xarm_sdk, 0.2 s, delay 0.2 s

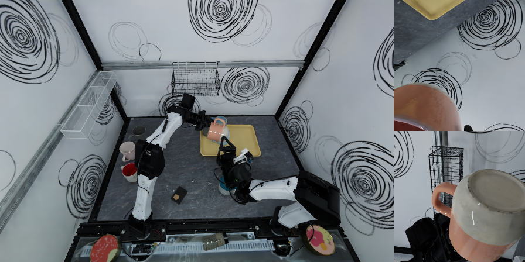R 304 -65 264, 99 9 13, 13 1 -99, 95. L 436 -37 252, 1 -90 -44, 85 -22 48, 11. Camera -131 69 875, 65 -2 -76, -3 -100 0
right.set_servo_cartesian([303.9, -65.1, 264.0, -82.3, -0.3, -84.8])
right.set_gripper_position(850)
left.set_servo_cartesian([436.1, -37.4, 251.8, 132.4, 49.5, 35.5])
left.set_gripper_position(100)

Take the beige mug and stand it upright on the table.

right.set_servo_cartesian([312.7, -64.3, 233.7, -89.8, -17.9, -69.5])
left.set_servo_cartesian([456.0, 3.6, 247.4, 129.4, 37.2, 31.3])
left.set_gripper_position(0)
